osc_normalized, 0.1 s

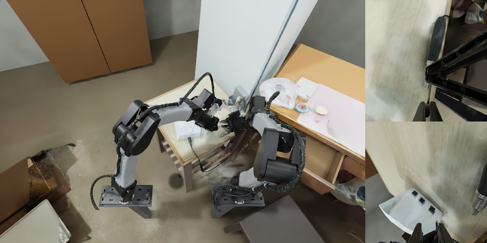R 301 -190 79, 41 55 -73, -69 -33 -64, 19. L 283 -154 73, 6 -61 -79, -63 -64 44, 8. Camera -171 6 835, 54 -1 -84, 0 -100 1

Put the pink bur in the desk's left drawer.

[-0.003, -0.001, 0.000, -0.003, -0.006, 0.003, 0.69, 0.000, 0.000, 0.000, 0.000, 0.000, 0.000, 1.00]
